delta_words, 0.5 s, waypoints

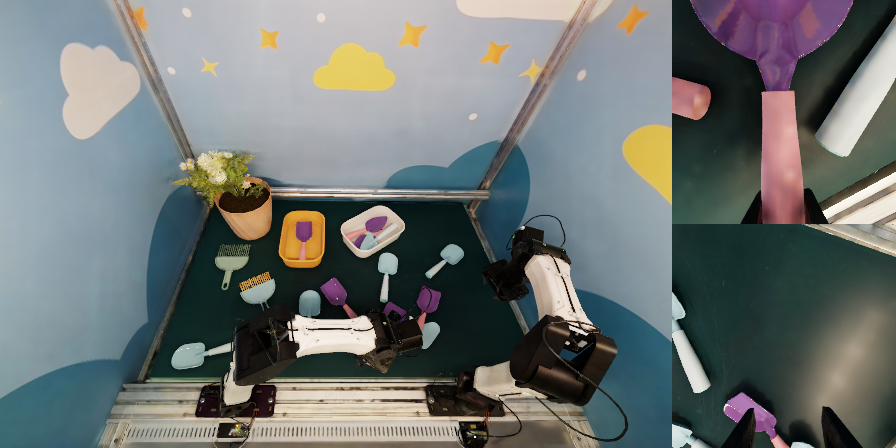R 491 725 382, 7 98 17, 36 14 -92, 44. L 130 822 225, 8 99 15, 81 3 -59, 23. Camera 872, 2 76 65, 100 -3 0

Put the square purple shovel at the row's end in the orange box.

R tipaway 0 L right 2 up 15 tipright 1 close 15
